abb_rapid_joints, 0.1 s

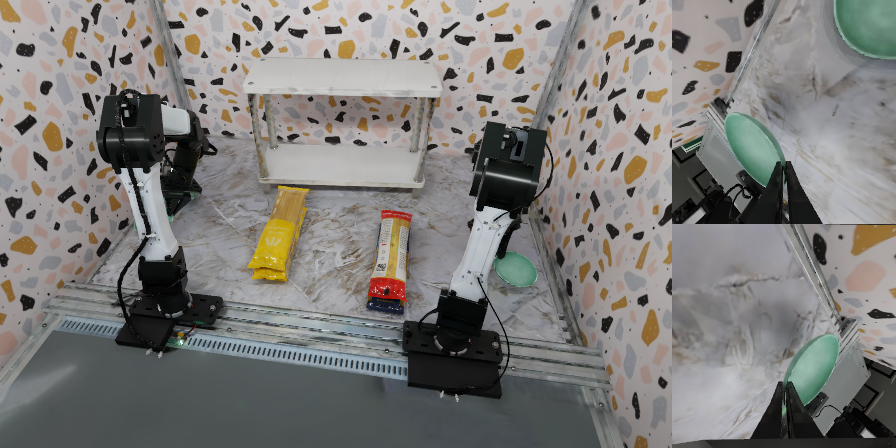R joints -12 101 64 -70 24 37, 220 -418 77, -32 -35 -88, -63 -61 47, 5. L joints 10 105 72 -72 -25 -40, 250 416 80, -32 36 -88, 63 -61 -48, 5. Camera -476 -133 770, 73 11 -68, 15 -99 0
T_ROB_R: MoveAbsJ [-11.9,100.6,64.4,-69.6,24.3,37.3], vmax, fine, tool0;
T_ROB_R: g_MoveTo 4.9;
T_ROB_L: MoveAbsJ [9.7,105.4,71.6,-72.1,-24.8,-39.6], vmax, fine, tool0;
T_ROB_L: g_MoveTo 4.8;

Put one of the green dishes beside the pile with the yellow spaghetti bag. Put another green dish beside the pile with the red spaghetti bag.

T_ROB_R: MoveAbsJ [-7.9,106.9,68.4,-77.4,18.2,55.8], vmax, fine, tool0;
T_ROB_R: g_MoveTo 0.0;
T_ROB_L: MoveAbsJ [4.4,109.9,73.9,-79.4,-16.9,-59.4], vmax, fine, tool0;
T_ROB_L: g_MoveTo 0.0;
